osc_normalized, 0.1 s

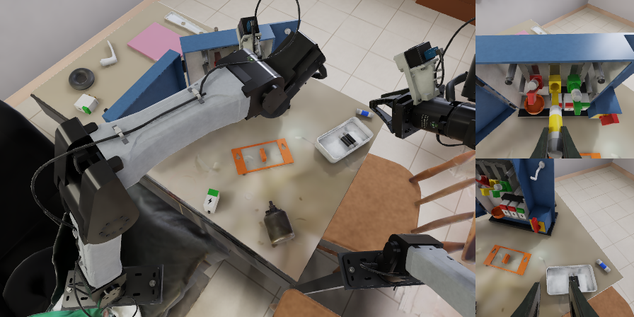R 284 -263 252, 74 36 -57, 44 -90 0, 30. L 375 4 241, 81 16 -56, 18 -98 -1, 13. Camera -60 53 693, 46 -5 -88, -6 -100 2

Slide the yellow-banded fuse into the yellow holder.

[0.000, 0.000, 0.000, 0.000, 0.000, 0.000, 0.34, 0.000, 0.000, 0.000, 0.000, 0.000, 0.000, 1.00]
